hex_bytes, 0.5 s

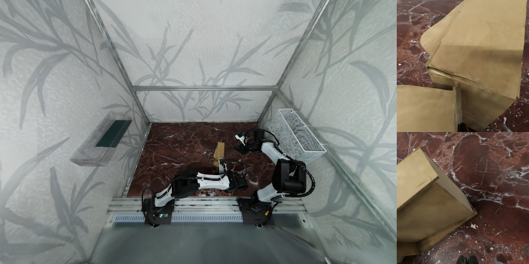R 269 743 461, -69 65 32, 64 34 69, 0. L 140 775 330, -13 49 86, 99 -1 16, 2. Camera 878, 0 77 64, 100 1 0

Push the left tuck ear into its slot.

800800800800800800FFF8317FE7F27FD8477F4FFF
